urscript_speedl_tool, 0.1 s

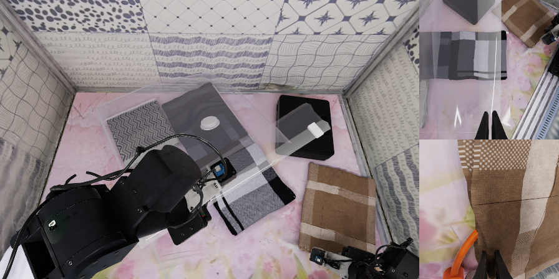R 382 736 -16, 10 94 32, 28 -33 90, 9. L -12 446 89, 48 83 28, 50 0 -87, 3. Camera 766, 0 90 44, 100 0 0

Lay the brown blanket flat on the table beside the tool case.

speedl(in_tool([0.007, -0.006, 0.000, 0.05, 0.02, 0.02]), a=5) # right
rq_move(255) # right
speedl(in_tool([0.000, 0.000, 0.000, 0.00, 0.00, 0.00]), a=5) # left
rq_move(255) # left
